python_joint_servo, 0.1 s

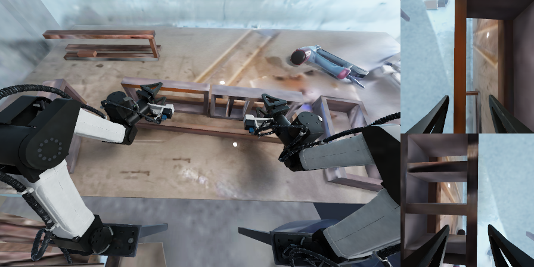R joints 8 110 34 73 -14 -90, 452 -202 139, 92 38 -6, 6 1 100, 66. L joints -5 120 50 67 28 89, 506 190 133, 84 -53 -6, -7 -1 -100, 67. Camera 64 11 570, 50 3 -87, 4 -100 -1
right.servo_j([0.143, 1.919, 0.585, 1.272, -0.245, -1.565])
right.gripper.move(0.066)
left.servo_j([-0.080, 2.095, 0.868, 1.167, 0.482, 1.555])
left.gripper.move(0.067)

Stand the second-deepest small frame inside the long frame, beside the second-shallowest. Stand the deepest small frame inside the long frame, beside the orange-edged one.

right.servo_j([0.125, 1.692, 0.450, 1.147, -0.230, -1.528])
right.gripper.move(0.068)
left.servo_j([-0.029, 1.925, 0.735, 1.126, 0.566, 1.572])
